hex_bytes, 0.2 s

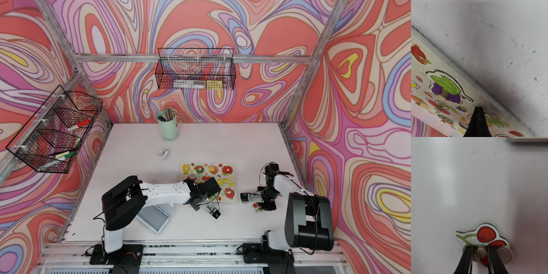R 258 876 319, -12 99 -4, 3 5 100, 19. L -16 872 360, 9 92 38, -73 32 -60, 0. Camera 895, 0 76 65, 100 0 0

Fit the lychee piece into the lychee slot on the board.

8008167D87C67F57F9FFF800800800800800800FFF
